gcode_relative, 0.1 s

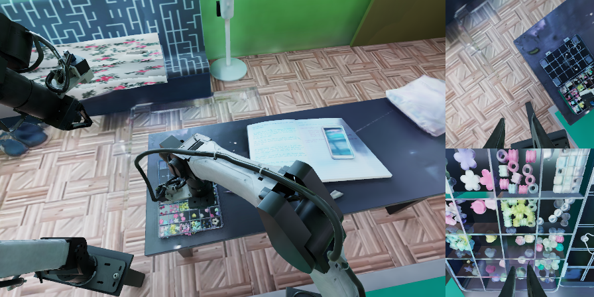R 224 55 30, -2 -3 -100, 95 32 -3, 11. L 276 334 265, 37 -11 -92, -27 -96 1, 26. Camera -3 -44 674, 54 10 -84, 18 -98 0

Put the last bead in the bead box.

T1 G91 G1 X0.0 Y0.0 Z0.0 A0.2 B0.3 C-0.1 S22.3
T2 G91 G1 X0.0 Y0.0 Z0.0 A0.0 B0.0 C0.0 S26.8
